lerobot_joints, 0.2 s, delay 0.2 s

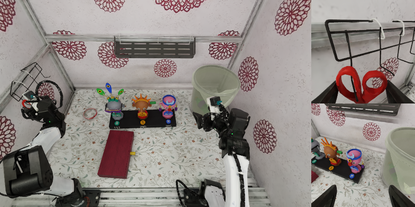R joints -16 50 52 -27 -37 -14, 297 -283 310, 87 37 -32, 40 -92 0, 81. L joints 17 84 48 36 -44 2, 366 538 289, 50 87 0, 87 -50 -2, 72. Camera -134 -58 887, 64 -1 -77, -1 -100 1
{"right_j1.pos": -16.0, "right_j2.pos": 50.1, "right_j3.pos": 52.0, "right_j4.pos": -27.0, "right_j5.pos": -36.8, "right_j6.pos": -14.3, "right_grip.pos": 85, "left_j1.pos": 17.3, "left_j2.pos": 84.0, "left_j3.pos": 47.6, "left_j4.pos": 36.2, "left_j5.pos": -43.7, "left_j6.pos": 1.9, "left_grip.pos": 76}

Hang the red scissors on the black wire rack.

{"right_j1.pos": -16.0, "right_j2.pos": 50.1, "right_j3.pos": 52.1, "right_j4.pos": -27.0, "right_j5.pos": -36.8, "right_j6.pos": -14.3, "right_grip.pos": 85, "left_j1.pos": 17.7, "left_j2.pos": 86.2, "left_j3.pos": 46.1, "left_j4.pos": 39.5, "left_j5.pos": -42.2, "left_j6.pos": 2.1, "left_grip.pos": 64}
